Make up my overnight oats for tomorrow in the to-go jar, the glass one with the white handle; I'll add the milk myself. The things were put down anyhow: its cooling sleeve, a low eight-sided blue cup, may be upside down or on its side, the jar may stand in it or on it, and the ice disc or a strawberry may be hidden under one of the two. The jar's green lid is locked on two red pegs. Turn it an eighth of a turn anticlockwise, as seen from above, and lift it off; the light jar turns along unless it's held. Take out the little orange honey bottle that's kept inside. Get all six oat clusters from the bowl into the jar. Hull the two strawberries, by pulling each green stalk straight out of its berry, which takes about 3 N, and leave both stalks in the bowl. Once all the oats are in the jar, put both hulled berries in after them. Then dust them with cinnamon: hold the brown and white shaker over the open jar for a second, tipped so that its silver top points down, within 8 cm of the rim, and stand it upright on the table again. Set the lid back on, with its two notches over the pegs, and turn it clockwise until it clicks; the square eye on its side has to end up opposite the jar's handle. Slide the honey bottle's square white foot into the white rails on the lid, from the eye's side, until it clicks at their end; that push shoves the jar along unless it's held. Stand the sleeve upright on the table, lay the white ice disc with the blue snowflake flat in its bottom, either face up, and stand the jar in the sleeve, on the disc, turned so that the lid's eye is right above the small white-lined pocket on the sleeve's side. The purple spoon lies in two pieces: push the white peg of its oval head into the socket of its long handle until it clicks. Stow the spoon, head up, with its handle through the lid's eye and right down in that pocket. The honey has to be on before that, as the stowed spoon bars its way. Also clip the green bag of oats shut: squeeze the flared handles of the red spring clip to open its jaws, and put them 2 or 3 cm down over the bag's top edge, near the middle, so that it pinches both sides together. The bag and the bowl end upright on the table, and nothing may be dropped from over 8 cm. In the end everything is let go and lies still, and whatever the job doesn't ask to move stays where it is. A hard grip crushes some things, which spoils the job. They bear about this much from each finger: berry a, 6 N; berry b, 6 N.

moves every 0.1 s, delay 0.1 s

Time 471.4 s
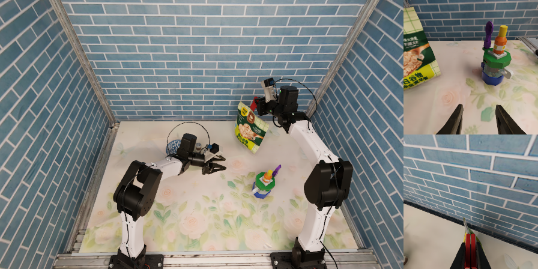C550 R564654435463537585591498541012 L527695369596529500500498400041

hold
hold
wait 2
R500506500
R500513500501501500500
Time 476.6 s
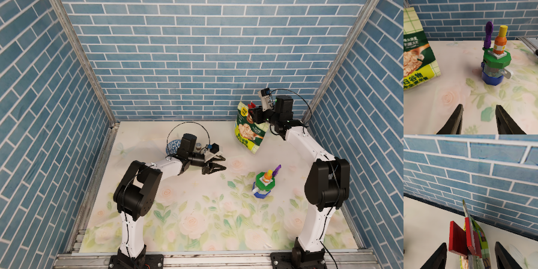C550 R564664432463542583592500540055 L527695369596529500500498400041

R521430451507499501500
R523459446504499500500
R523499443
R522524443498498499500
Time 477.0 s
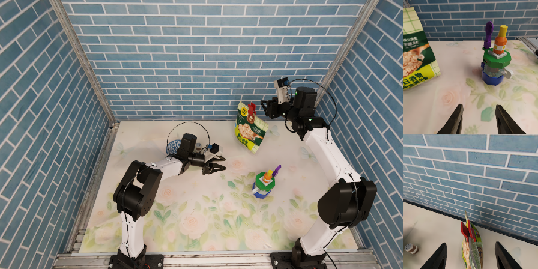C550 R571643417465535587592499538055 L527695369596529500500498400041

R513520463500497499500
R505500484504497499500
R498482500508496500500
R497481501508496500500
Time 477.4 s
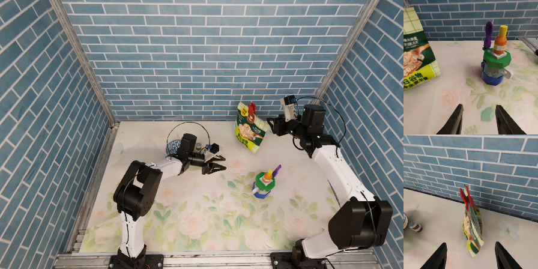C550 R577653405465542584593501538055 L527695369596529500500498400041

R498483500506497500500
R499485500505498499500
R499486500505498499500
R500486500505498499500
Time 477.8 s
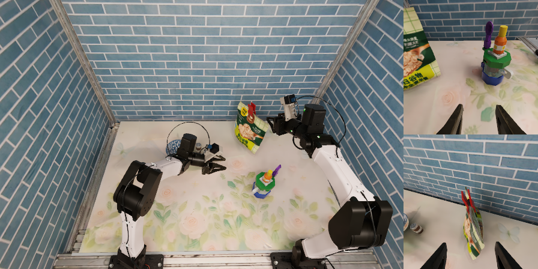C550 R576652405464540584592501539055 L527695369596529500500498400041

R500486500505498499500
R500486500505498499500
R500486500505498499500
R500486500505498499500
R500486500505498500500
R500487500504499500500
R499488500503499500500
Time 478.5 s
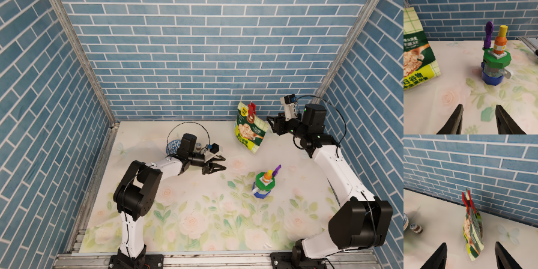C550 R576651405463539585592500540055 L527695369596529500500498400041

R499490499
R499490499
R499490499
R500490499
R500490499
R500490500
R500491500
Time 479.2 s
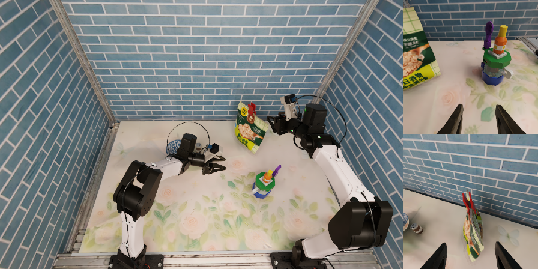C550 R576650405463538585591499541055 L527695369596529500500498400041

R500492500
R500493500
R500493500
R500493500
R500493500
R500494500
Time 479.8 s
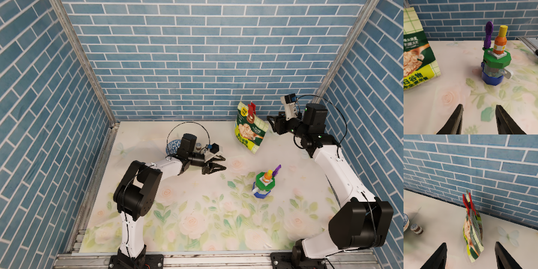C550 R576650405463538585591499541055 L527695369596529500500498400041

R500496499
R500498499
hold
hold
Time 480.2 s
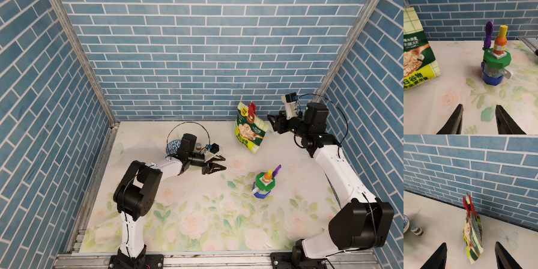C550 R576648405463537585591499541055 L527695369596529500500498400041

hold
hold
hold
hold
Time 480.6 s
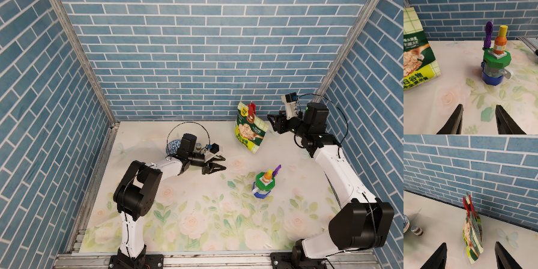C550 R576648405463537585591499541055 L527695369596529500500498400041

done
